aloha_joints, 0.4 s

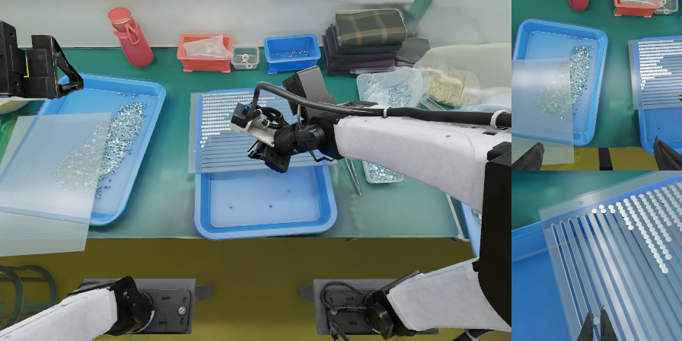R joints 24 98 53 -16 -32 -40, 309 9 60, 16 66 -74, 96 -28 -4, 5. L joints 14 77 100 -84 7 11, 276 275 311, 49 0 -87, 1 -100 1, 92. Camera 50 1 552, 40 0 -91, 0 -100 0
[0.236, 1.348, 1.737, -1.470, 0.128, 0.197, 1.00, 0.420, 1.714, 0.931, -0.277, -0.555, -0.697, 0.05]

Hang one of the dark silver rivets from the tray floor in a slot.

[0.236, 1.348, 1.737, -1.470, 0.128, 0.197, 1.00, 0.345, 1.858, 1.141, -0.463, -0.852, -1.086, 0.01]
